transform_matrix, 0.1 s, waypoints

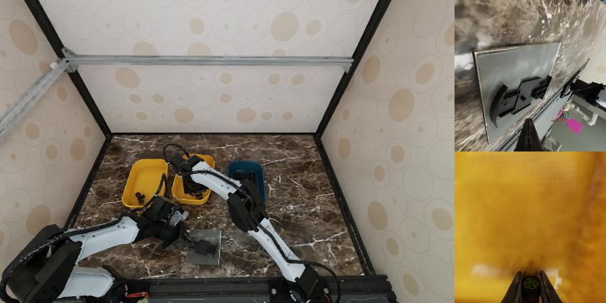R 387 57 19, 26 -8 -96, 17 -98 13, 20. L 149 67 44, -12 -74 -66, 14 -67 72, 0. Camera -116 -44 866, 65 -2 -76, -2 -100 2
right matrix: 0.950 0.171 0.261 0.387 0.197 -0.977 -0.078 0.057 0.242 0.126 -0.962 0.019; gripper: 0.020
left matrix: 0.982 0.145 -0.118 0.149 0.010 -0.675 -0.738 0.067 -0.187 0.724 -0.664 0.044; gripper: 0.000

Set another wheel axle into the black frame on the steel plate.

right matrix: 0.948 0.175 0.266 0.387 0.199 -0.978 -0.065 0.061 0.248 0.114 -0.962 0.051; gripper: 0.015
left matrix: 0.981 0.151 -0.121 0.150 0.013 -0.677 -0.736 0.067 -0.193 0.721 -0.666 0.044
